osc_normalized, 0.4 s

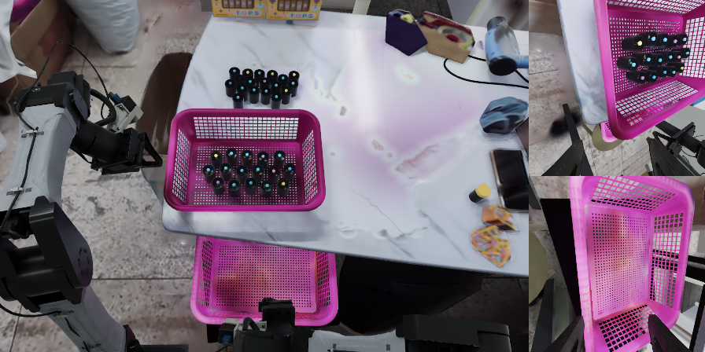R 98 -37 -13, 48 21 -85, 87 -2 49, 60. L 372 212 159, 7 -52 -85, -7 -85 52, 60. Camera 4 -6 868, 43 -3 -90, -1 -100 3

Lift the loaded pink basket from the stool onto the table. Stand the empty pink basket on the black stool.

[0.000, 0.004, -0.001, 0.000, 0.000, 0.000, -0.33, 0.001, 0.002, 0.003, -0.003, 0.003, 0.000, -0.32]
